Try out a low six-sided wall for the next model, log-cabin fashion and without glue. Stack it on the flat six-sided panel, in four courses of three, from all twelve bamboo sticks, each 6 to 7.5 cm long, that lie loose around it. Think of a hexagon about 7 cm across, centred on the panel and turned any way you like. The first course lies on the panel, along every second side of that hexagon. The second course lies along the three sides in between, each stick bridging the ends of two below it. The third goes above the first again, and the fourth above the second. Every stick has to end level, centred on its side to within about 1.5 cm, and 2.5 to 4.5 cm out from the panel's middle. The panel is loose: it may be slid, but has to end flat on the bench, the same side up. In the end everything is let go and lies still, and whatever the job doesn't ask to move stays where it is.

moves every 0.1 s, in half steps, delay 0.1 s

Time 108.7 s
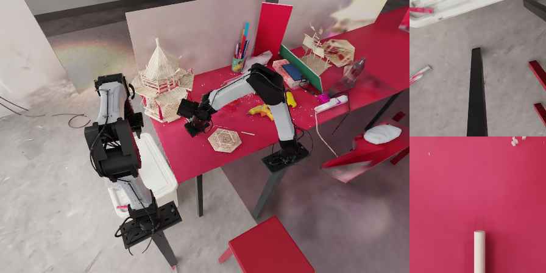C552 R484709421477593529579501562004 L431668381500600500597500524033

R503486494500500500500
R505468491
R520432478500492503498
R531396463502484504498
R548378468502472507498
R556378480502462510498
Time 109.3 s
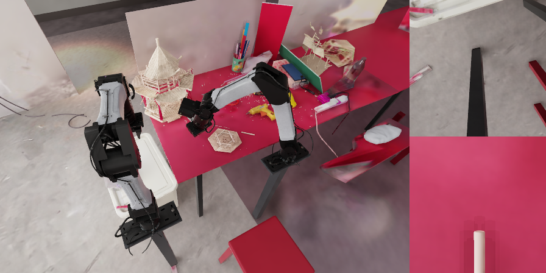C552 R487699417475593528575500567004 L431668381500600500597500524033

R576424493500460506498
R591462498500460500498
R586486500500464497498
R579486499499464501498
R572480498500462506498
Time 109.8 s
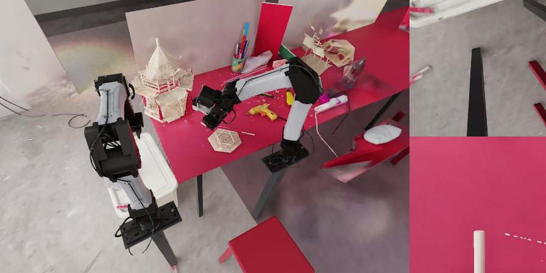C552 R504692416471593522558499581004 L431668381500600500597500524033

R574480499500462508498
R571486499502458510498
R565494497502458510498
R549498496502462510498
R531504496500460508498
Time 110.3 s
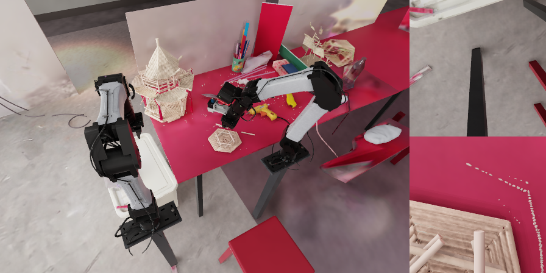C552 R522694417468593516542498591004 L431668381500600500597500524033

R517508496500460508498
R508506497500464508498
R500508494499474510498
R491504495501482511498
R487506496499488510498
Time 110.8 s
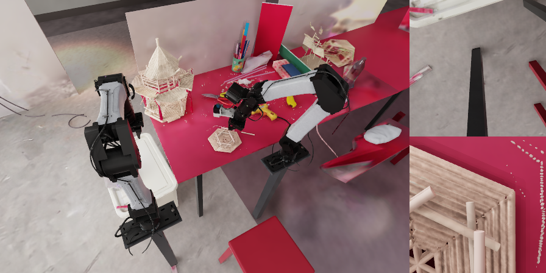C552 R526698417467594510525499597004 L431668381500600500597500524033

R489504498499492510498
R490506499499496507498
R493508499497498506498
R493508499497498506498
R493506499497498506498
